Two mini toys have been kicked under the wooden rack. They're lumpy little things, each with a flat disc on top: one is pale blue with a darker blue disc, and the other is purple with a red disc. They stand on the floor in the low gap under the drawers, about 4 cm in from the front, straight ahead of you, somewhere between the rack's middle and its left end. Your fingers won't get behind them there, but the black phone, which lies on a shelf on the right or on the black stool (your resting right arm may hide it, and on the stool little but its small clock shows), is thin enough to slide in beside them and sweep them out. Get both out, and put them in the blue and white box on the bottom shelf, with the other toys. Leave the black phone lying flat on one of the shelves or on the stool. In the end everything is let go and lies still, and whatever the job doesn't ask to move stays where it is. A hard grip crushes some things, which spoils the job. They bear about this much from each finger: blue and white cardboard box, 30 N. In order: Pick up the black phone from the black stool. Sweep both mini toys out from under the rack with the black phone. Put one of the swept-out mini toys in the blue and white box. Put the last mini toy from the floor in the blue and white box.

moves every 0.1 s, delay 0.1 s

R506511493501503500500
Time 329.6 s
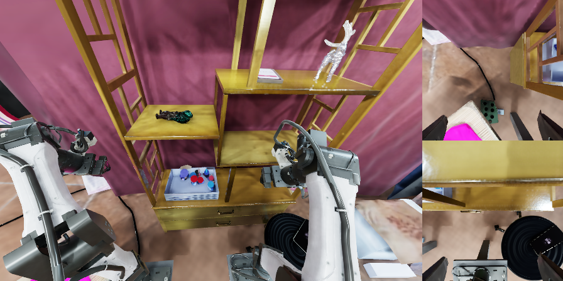C539 R563605325497589546600501505092 L398604333495588548600501509092

R511522486501507500500
R525541483503514500500
R535552484505519500500
R542563485503522501500
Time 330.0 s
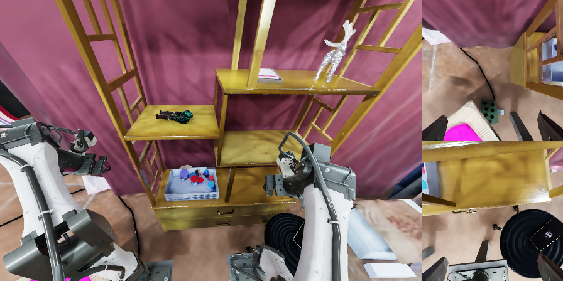C539 R570616321504588547600500491092 L398604333495588548600501509092

R542566488503522502500
R542566488503522502500
R541566487503522501500
R541566485504523501500
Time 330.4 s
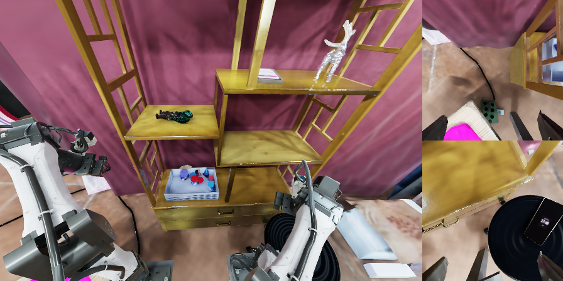C539 R587640317519587546593500462092 L398604333495588548600501509092

R540567483504524501500
R539567481504525501500
R538568479504525502500
R536563479504524502500
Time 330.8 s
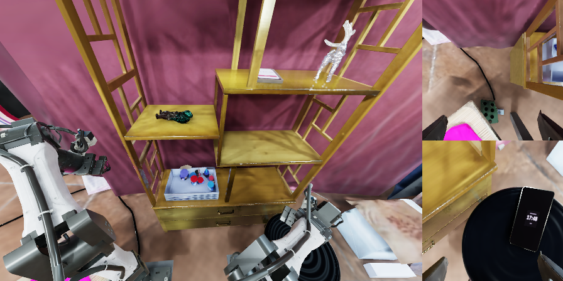C539 R603663312535583544579499439092 L398604333495588548600501509092

R534558479503522501500
R528544483503518500500
R522535485502515501500
R515521490502511500500
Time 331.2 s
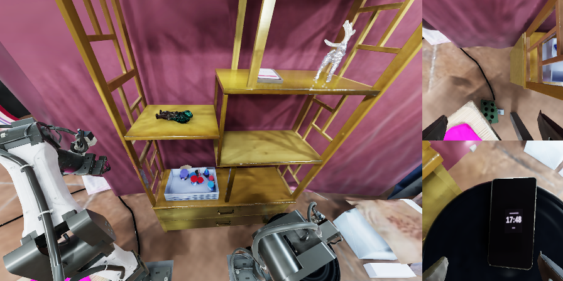C539 R616680307547579539565499424092 L398604333495588548600501509092

R511513493502507500500
R506506495501505500500
R503503496501504501500
R501501497
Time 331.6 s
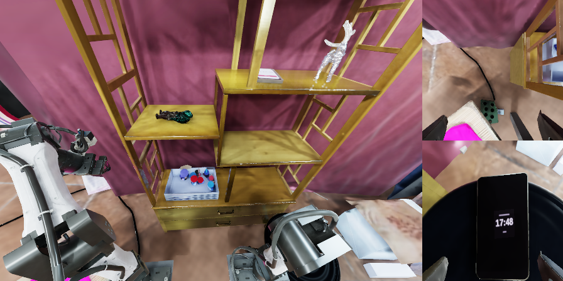C539 R619684305550578537560500420092 L398604333495588548600501509092

R501501498
R502501498
R502501497
R501501498
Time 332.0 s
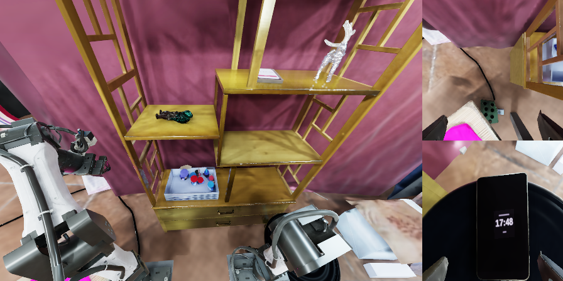C539 R619684305550578537559500420092 L398604333495588548600501509092

hold
hold
hold
R503506499
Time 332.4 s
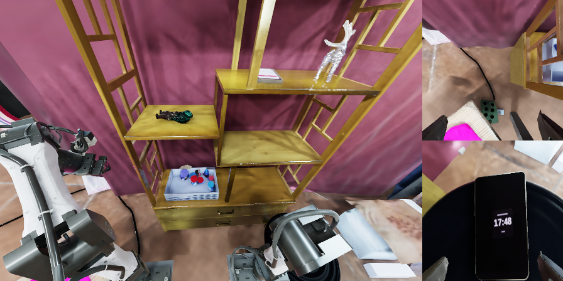C539 R619685305550578537558501419092 L398604333495588548600501509092

R506513498499499501500
R509519497
R513520498499499501500
R513515502
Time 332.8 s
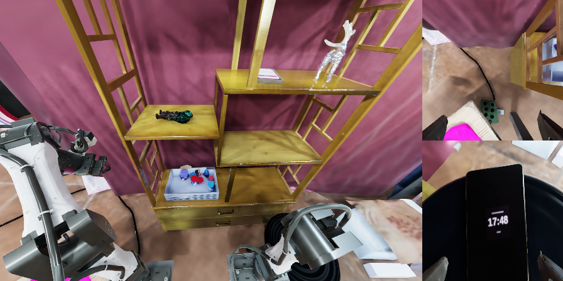C539 R621690303549580535556502417092 L398604333495588548600501509092

R511511506500497498500
R511507508501497497500
R511507508501497497500
R509504508500497497500
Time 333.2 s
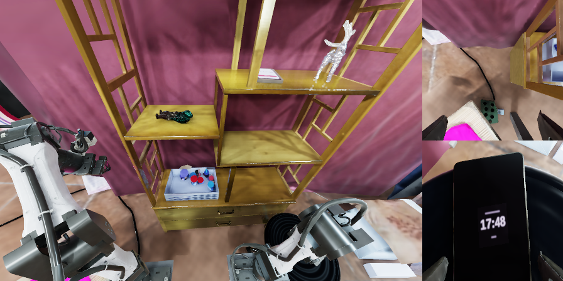C539 R623695303550579534555501417092 L398604333495588548600501509092

R507503507500497498500
R504503505
R503503504
R502503504
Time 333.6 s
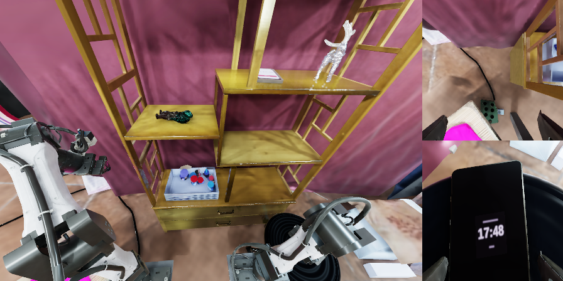C539 R625696304552577536556501417092 L398604333495588548600501509092

R501503504
R501503504
R501503504
R501503504
R500503503
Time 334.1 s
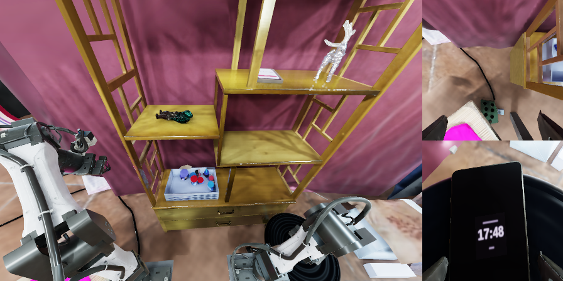C539 R625696304553577536556501417092 L398604333495588548600501509092

R500503503
R500503503
R500502503
R499503503
R500502503
R499502502
R499502502
R498502501
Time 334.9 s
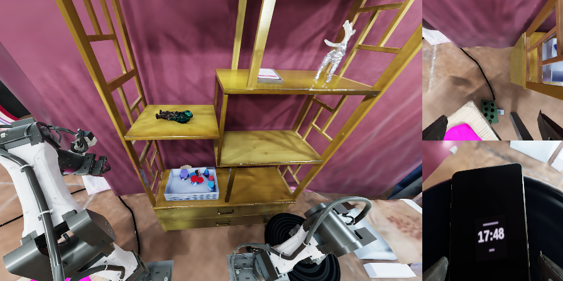C539 R626696305552577536556501417092 L398604333495588548600501509092

R498502501
R498502501
R498502501499498501460
R498502501499498501460
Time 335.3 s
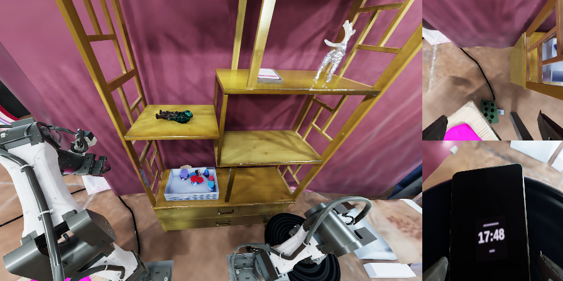C539 R626696305552577536556501417085 L398604333495588548600501509092

R497502500499499501460
R498502500499499501460
R498502500499499501460
R498502500
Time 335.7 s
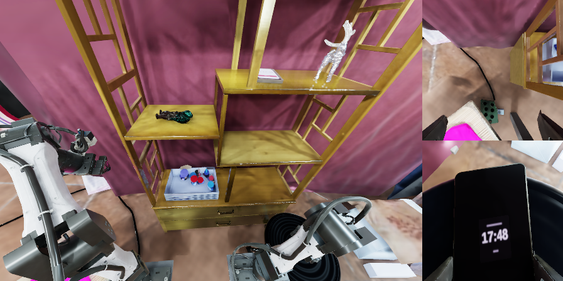C539 R626696305552577537557501418078 L398604333495588548600501509092

R498502500
R498502500
R498502499
R498502500
R498502500
R498502500
R498502500
R498502500
R498502500
R498502500
R498502500
R498502500
R499491504500496498490
R500480509500493496490
R495472510500478493490
R491466510501465489490
R491470509503455486490
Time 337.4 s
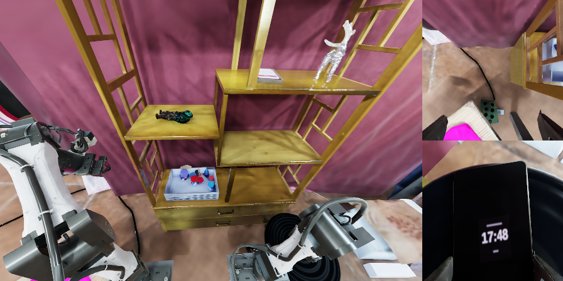C539 R621695305544581538564501424078 L398604333495588548600501509092

R493475508505450484490
R493482506507456488490
R492489504507463492490
R498496505507476493490
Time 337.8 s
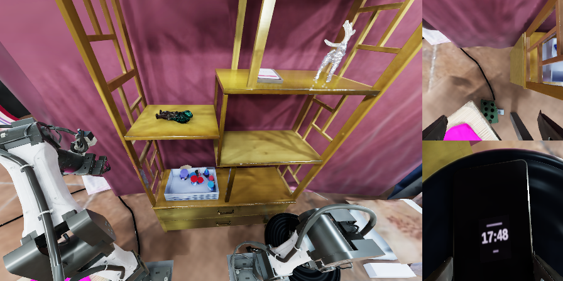C539 R613694303522582553589506454078 L398604333495588548600501509092

R505501506506487492490
R507501505505494493490
R506502503504497496490
R503501501503499498490
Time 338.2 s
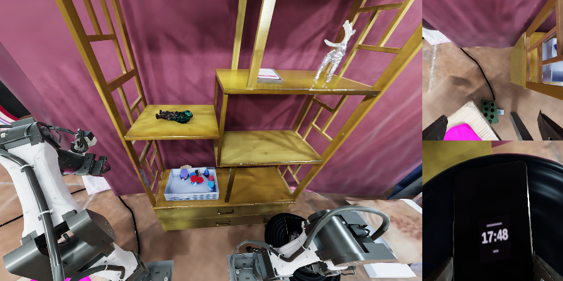C539 R613695304517579559595503469078 L398604333495588548600501509092

R502501500
R502501499500501499514
R503501498500502499514
R503501498500502499513
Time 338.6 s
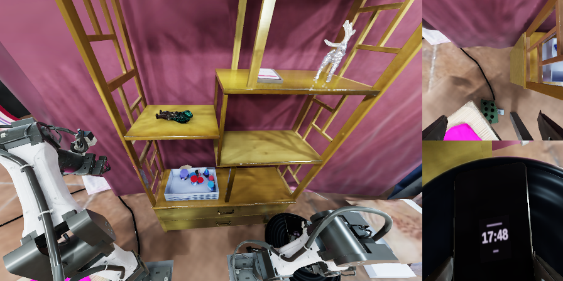C539 R614696305517577561595502470084 L398604333495588548600501509092

R503501496
R502502496
R502501497
R502501497
R502501496
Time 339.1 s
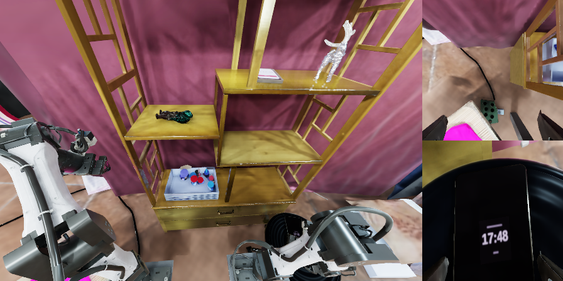C539 R614696305518577561595502470091 L398604333495588548600501509092

R501501497
R500501497
R500501497
R499501498
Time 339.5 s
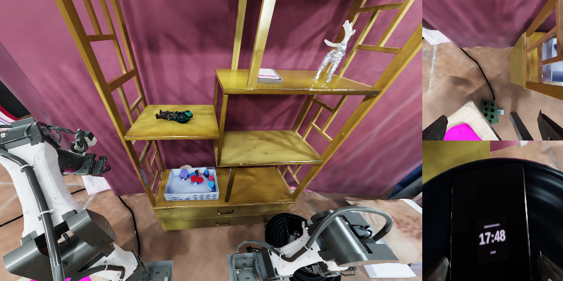C539 R615696305519577561595501470091 L398604333495588548600501509092

R499501498
R499501499
hold
hold
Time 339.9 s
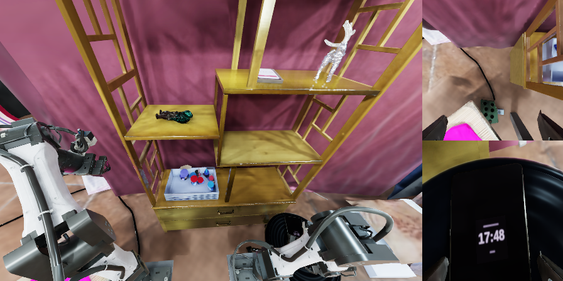C539 R615696304519577561595501469091 L398604333495588548600501509092

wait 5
R500484504501496497500
R501468510502491492500
R501459492508491487500
R505453474516492480500
R503464469519494482500
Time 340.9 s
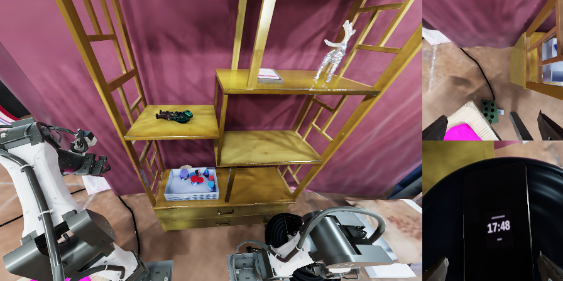C539 R611691300517577561594505467091 L398604333495588548600501509092

R505473475518493482500
R510478487513493484500
R512482493510495487500
R515483499506495487500
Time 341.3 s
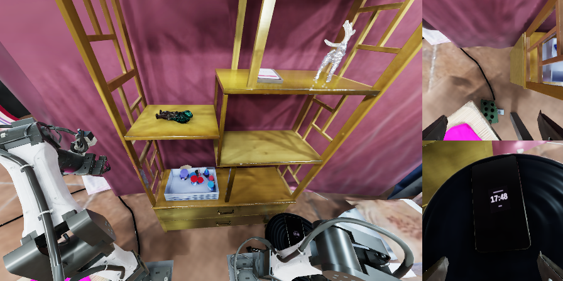C539 R606688290519568570593510465091 L398604333495588548600501509092

R516485501505495488500
R517485503504496488500
R516486503504496489500
R516486503504497489500
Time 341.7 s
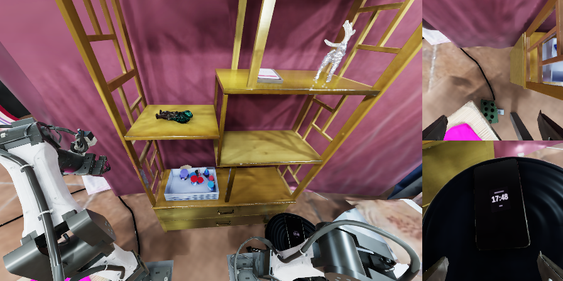C539 R606687290520567572594509466091 L398604333495588548600501509092

R516486503504497489500
R513488503503497491500
R509491502502498494500
R505494502501499496500
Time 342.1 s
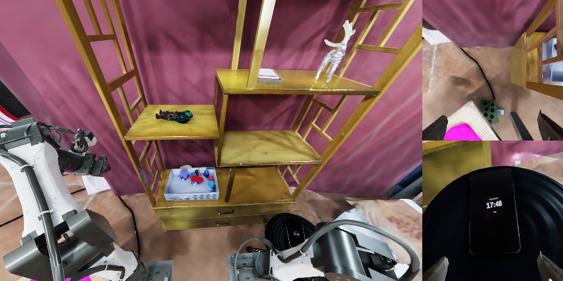C539 R609685290523564574595504468091 L398604333495588548600501509092

R503496501
R501498500
hold
hold
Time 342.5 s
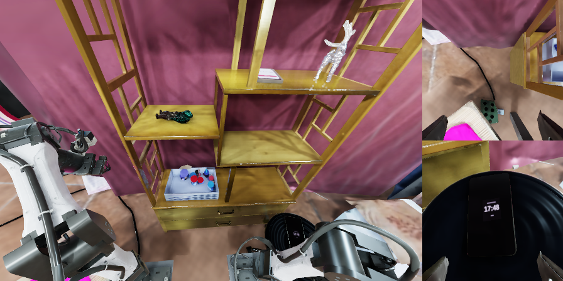C539 R610684290524562575595502468091 L398604333495588548600501509092

hold
hold
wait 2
R498508505500499503500
R497514509501499505500
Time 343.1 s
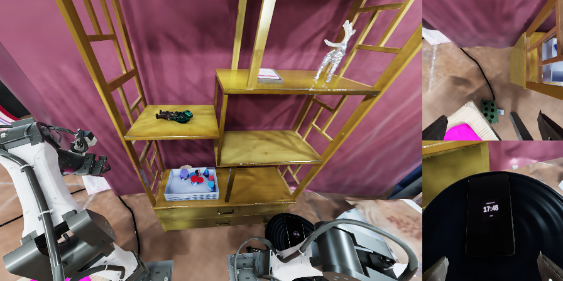C539 R611684290524562575595501468091 L398604333495588548600501509092

R496524514501498505500
R494532517502498507500
R490530517502499508500
R488526514502500509500
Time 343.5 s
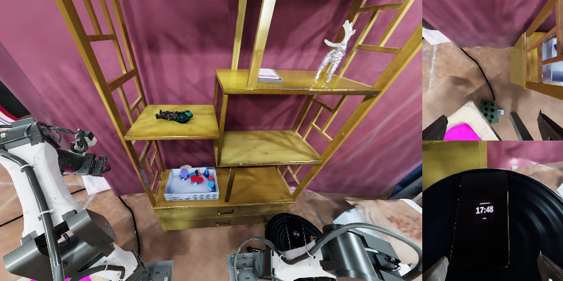C539 R614690293524562574596495473091 L398604333495588548600501509092

R489519510502501508500
R489516507502501507500
R487512506502501507500
R486512504500501507500
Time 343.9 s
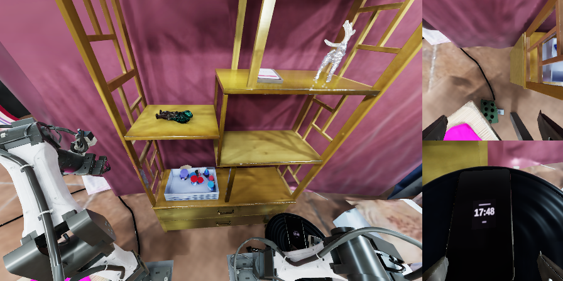C539 R615693296524561576596496472091 L398604333495588548600501509092

R486512503499500507500
R485512503499500507500
R486512503499500507500
R486512503499500507500
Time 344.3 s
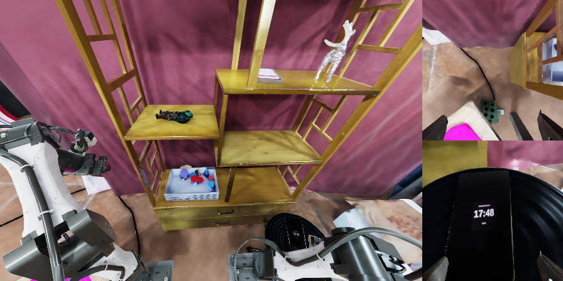C539 R615693296525560576596497472091 L398604333495588548600501509092

R487512502498500506500
R489510501497500505500
R490510499497499504500
R492509499496499504500
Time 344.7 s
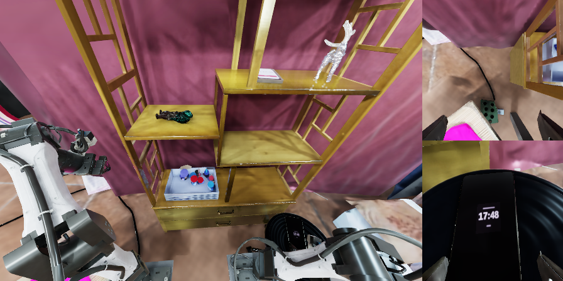C539 R614693297523559577596500471091 L398604333495588548600501509092

R493509498496499503500
R497504499
hold
hold
